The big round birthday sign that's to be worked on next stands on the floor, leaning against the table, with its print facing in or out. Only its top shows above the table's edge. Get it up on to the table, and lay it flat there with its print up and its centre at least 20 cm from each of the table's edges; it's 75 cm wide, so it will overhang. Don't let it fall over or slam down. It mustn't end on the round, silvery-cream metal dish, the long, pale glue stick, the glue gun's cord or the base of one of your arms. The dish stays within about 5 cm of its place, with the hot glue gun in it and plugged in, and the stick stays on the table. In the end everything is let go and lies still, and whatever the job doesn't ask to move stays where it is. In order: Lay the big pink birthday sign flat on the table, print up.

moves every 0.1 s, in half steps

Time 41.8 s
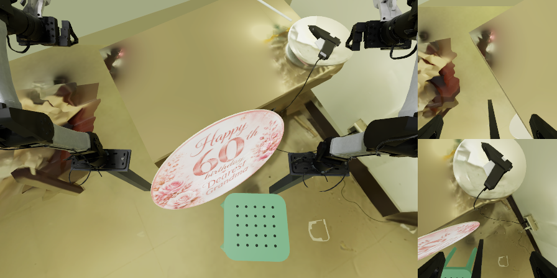C569 R609636374501587549600499499095 L388635378504588548600499494095

L518506499500504500460
L535512499500508497460
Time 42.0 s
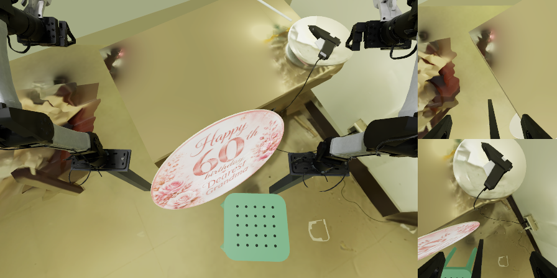C569 R609636374501587549600499499095 L388635377504588548600499494076

L561518496500512497460
L575518493504514496478
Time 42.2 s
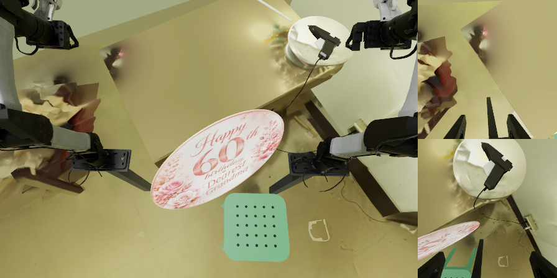C569 R609636374501587549600499499095 L395638377508589545599498488041

L582516492506514494488
L552506496507506496500
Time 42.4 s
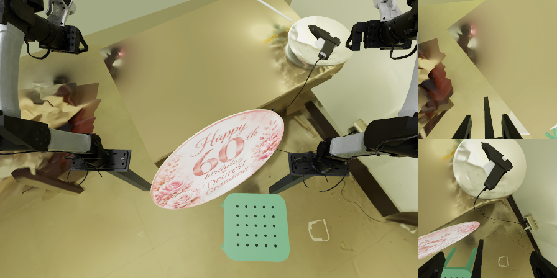C569 R609636374501587549600499499095 L402641375512589544598496481034

L551506497507506496500
L558512496506508494500
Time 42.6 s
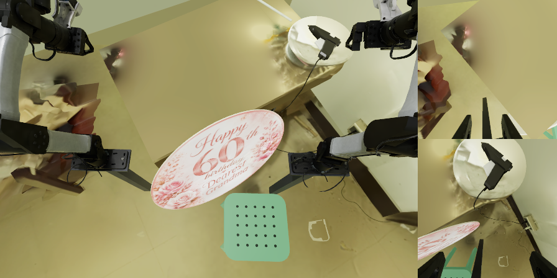C569 R609636374501587549600499499095 L406642375513589544598496479034

L575520490504514493500
L561512493506510494500
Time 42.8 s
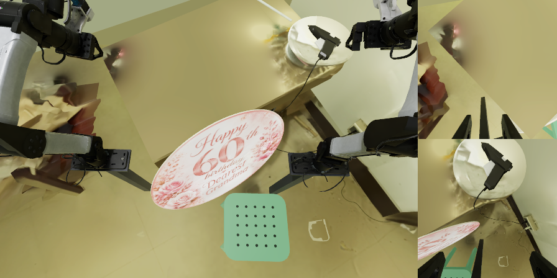C569 R609636374501587549600499499095 L411644374516589542597495474034

L558512493507510493500
L562514492507512493500
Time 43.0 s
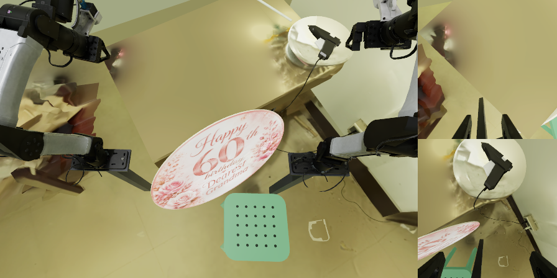C569 R609636374501587549600499499095 L417647373520589542595493469034

L575520484506516492500
L559512492506512492500
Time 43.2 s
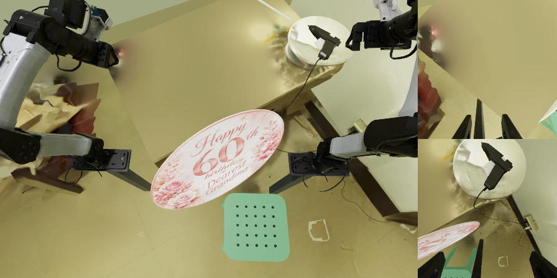C569 R609636374501587549600499499095 L423649370524589540593492463034

L558512490506510492500
L564512490507512490500
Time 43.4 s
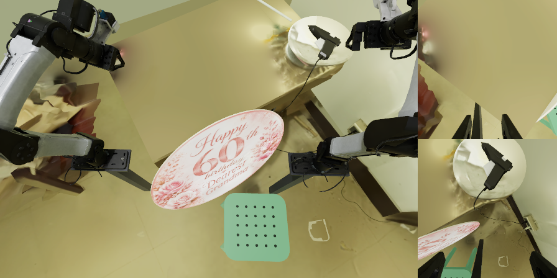C569 R609636374501587549600499499095 L427651369526588539591491460034

L576520480506518489500
L561512487506514492500
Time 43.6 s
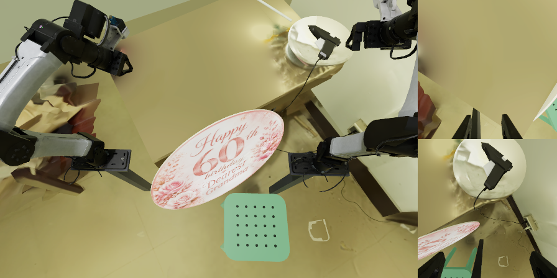C569 R609636374501587549600499499095 L433654367529588537588490454034

L561512487506512489500
L565514486506514489500
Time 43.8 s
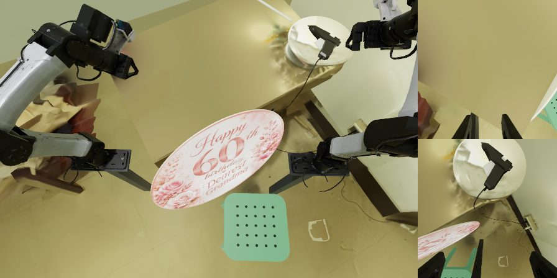C569 R609636374501587549600499499095 L437656366532588536586489451034

L579524477504520487500
L561514484504514490500
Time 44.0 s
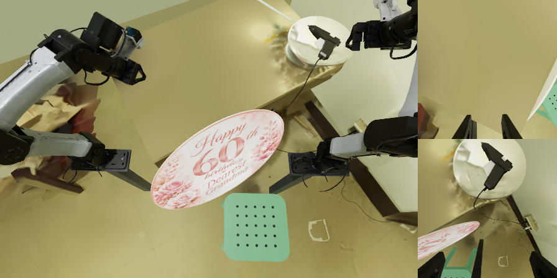C569 R609636374501587549600499499095 L443659363535588533583488445034

L562514486506514489500
L568518483504516487500
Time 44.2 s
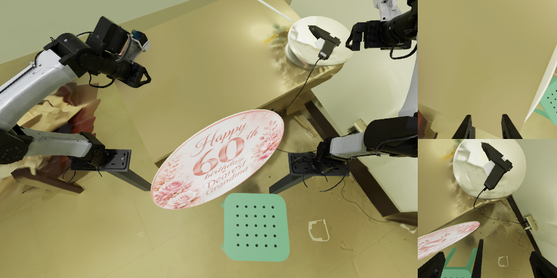C569 R609636374501587549600499499095 L447660361538587533580487441034

L579528475503520489500
L564522482501516490500
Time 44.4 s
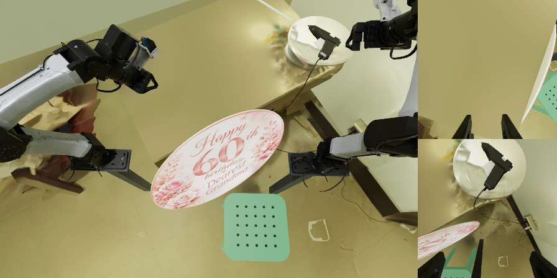C569 R609636374501587549600499499095 L451663359540586531577486438034

L568520483501516487500
L571522480501516487500
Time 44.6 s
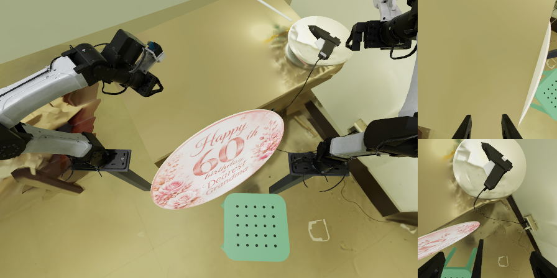C569 R609636374501587549600499499095 L456666357543586528573485433034

L581530470500520486500
L568524475500518489500
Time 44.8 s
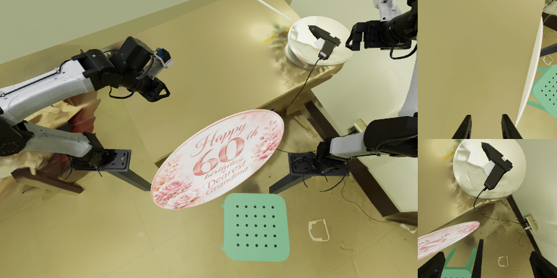C569 R609636374501587549600499499095 L462669354546585525569484429034

L568524477500516489500
L572524476500516486500
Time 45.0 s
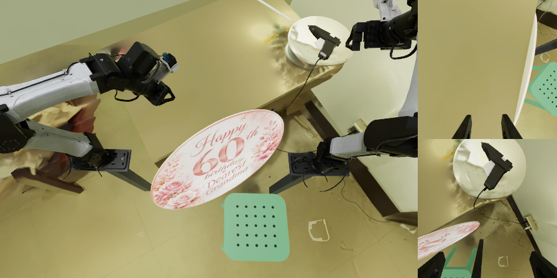C569 R609636374501587549600499499095 L466672352548585523565483426034

L581532467500520486500
L564526473499516487500
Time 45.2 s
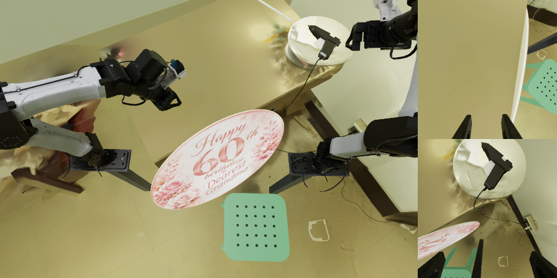C569 R609636374501587549600499499095 L471676349550584520561482423034

L565524475501516487500
L569526476500516486500
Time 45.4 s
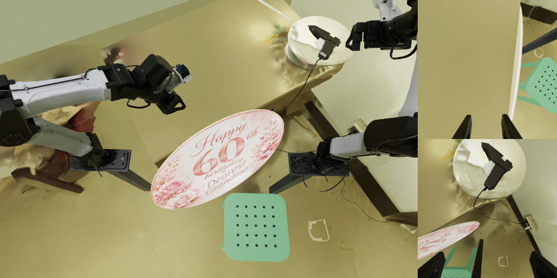C569 R609636374501587549600499499095 L475678348552583518557481420034

L579536466500518486500
L564530473500514489500
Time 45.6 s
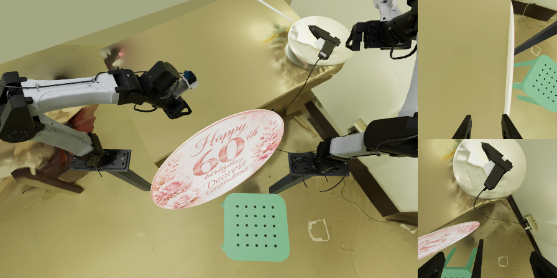C569 R609636374501587549600499499095 L479682345554583515553480417034

L559528477500510489500
L555524482500506489500
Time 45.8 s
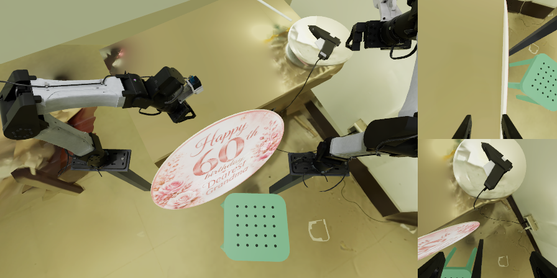C569 R609636374501587549600499499095 L482684343554583513551480416034

L555528482500506489500
L547530482500504492500
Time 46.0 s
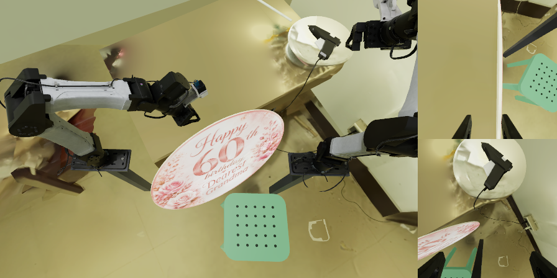C569 R609636374501587549600499499095 L486688341556582511548479415034

L540522489500504492500
L534512494500502492500
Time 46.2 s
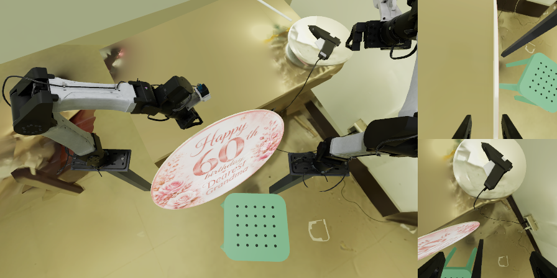C569 R609636374501587549600499499095 L488690340557582511547479414034

L528510497501500493500
L524510496
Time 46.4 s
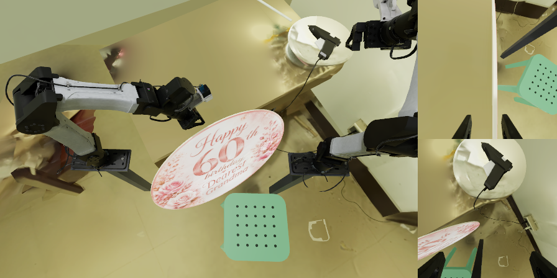C569 R609636374501587549600499499095 L490691340557581511547478414034

L520512494
L518516496
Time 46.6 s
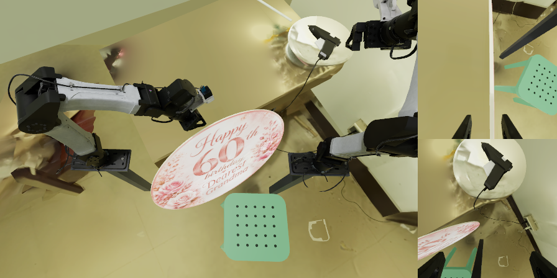C569 R609636374501587549600499499095 L491692339558581510546478414034

L516516499
L516516499
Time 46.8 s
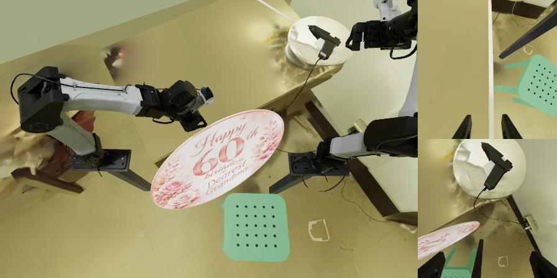C569 R609636374501587549600499499095 L492693339558581510546477414034

L511510500
L510506501
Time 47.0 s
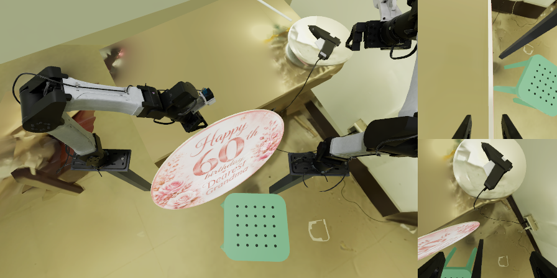C569 R609636374501587549600499499095 L492694339558581510546477414034

L507502501
L507502501
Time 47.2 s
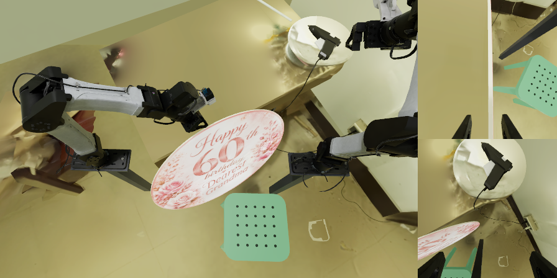C569 R609636374501587549600499499095 L493694339559580510546477414034

L506502500
L506504500
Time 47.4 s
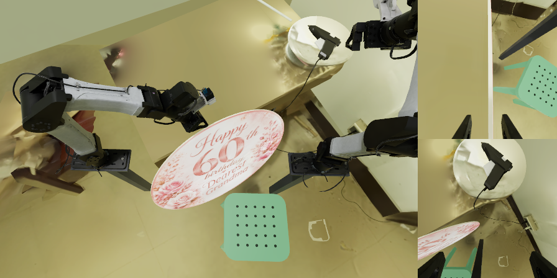C569 R609636374501587549600499499095 L493694339559580510546477414034

L506504500
L503502500
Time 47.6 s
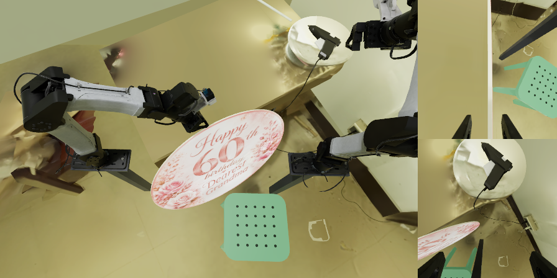C569 R609636374501587549600499499095 L493694339559580511546477414034

hold
hold
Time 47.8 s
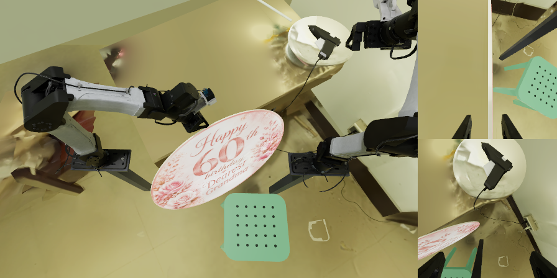C569 R609636374501587549600499499095 L493694339559580511546477414034

hold
L504508499
L507518499499500499500
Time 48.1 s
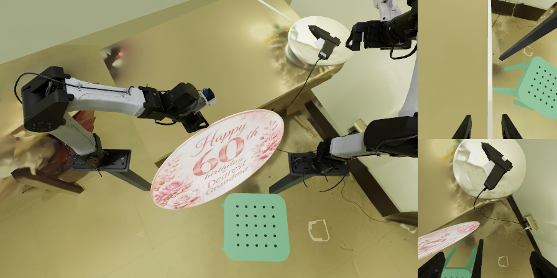C569 R609636374501587549600499499095 L494695339559580511546477414034

L514532497
L518542496496500499500
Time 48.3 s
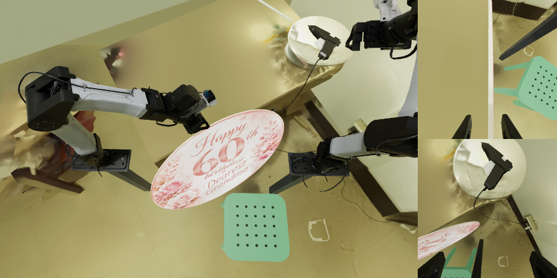C569 R609636374501587549600499499095 L494697339559580511547477415034

L524542493
L527536493
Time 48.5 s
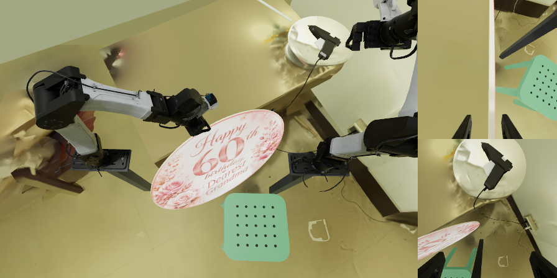C569 R609636374501587549600499499095 L495702338558581510547477415034

L528524489501500496492
L528516486503500497492
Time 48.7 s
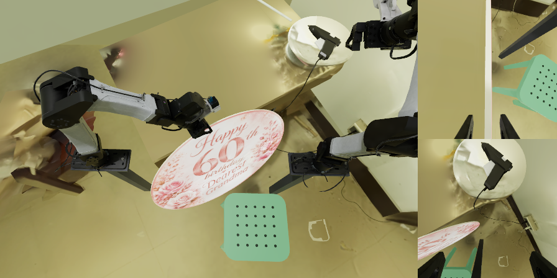C569 R609636374501587549600499499095 L497705336558581509546477415028

L530510484504498499489
L528508486504498499493
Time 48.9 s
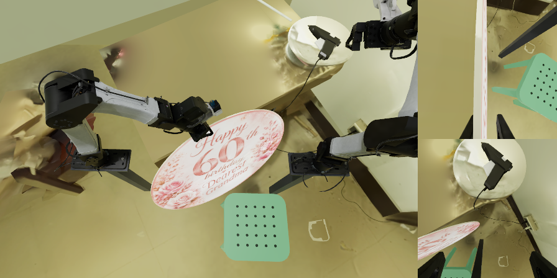C569 R609636374501587549600499499095 L498707334557581510546478414022

L525502494
L528494497504498496500
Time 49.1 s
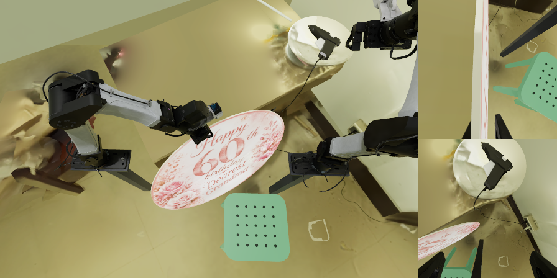C569 R609636374501587549600499499095 L498709333556582511547479414020

L530490496503498494500
L531492492503500494500
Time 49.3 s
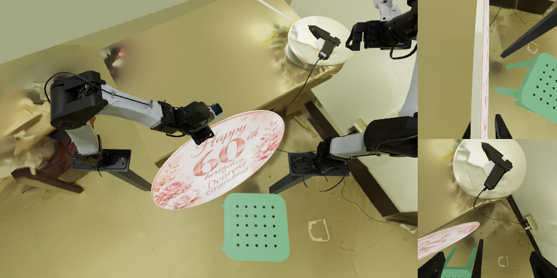C569 R609636374501587549600499499095 L499709333556582512548480414020

L528492494
L527492496
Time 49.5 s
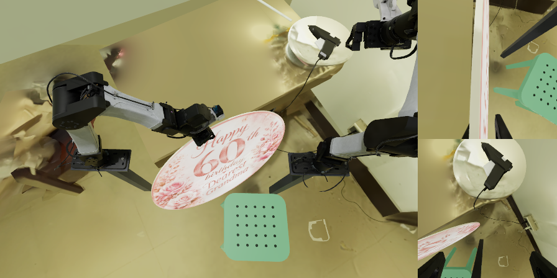C569 R609636374501587549600499499095 L500710332556582512548480414020

L527494499
L527494499
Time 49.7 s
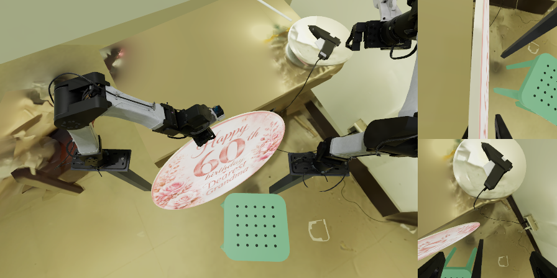C569 R609636374501587549600499499095 L500710332556582513548480414020

L524492499
L523488500
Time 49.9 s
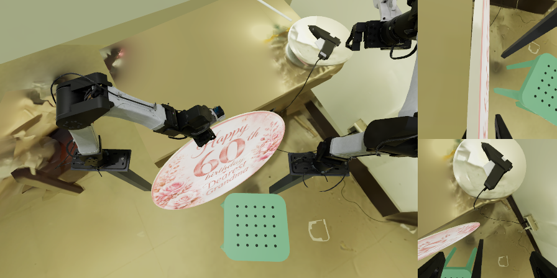C569 R609636374501587549600499499095 L501711332556582513548481414020

L521486499500502494500
L523486500500502494500
L521486499500502494500
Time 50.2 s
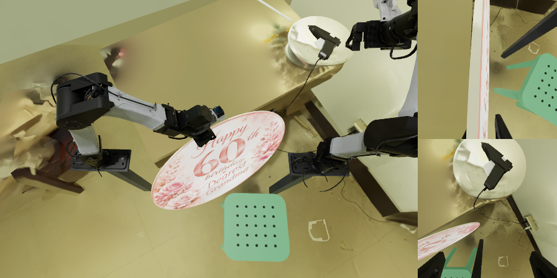C569 R609636374501587549600499499095 L501711332556582513548481414020

L521486499500502494500
L518486499
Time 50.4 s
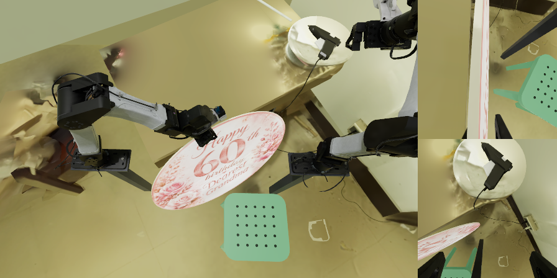C569 R609636374501587549600499499095 L502711332557581513548480414020

L513488499
L506494500
